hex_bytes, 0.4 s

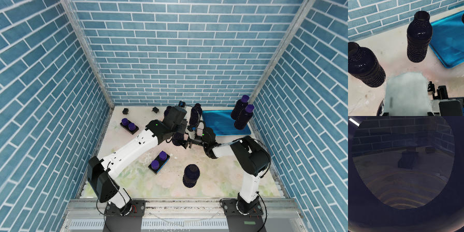R 48 753 478, -92 14 36, 36 -1 93, 74. L 44 594 470, 31 60 74, 92 0 -39, 34. Camera 882, 1 76 65, 100 -2 0

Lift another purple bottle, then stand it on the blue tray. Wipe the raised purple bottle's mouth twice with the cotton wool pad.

8027E380D80E7F47F8A377D584F5F880080F805FFF
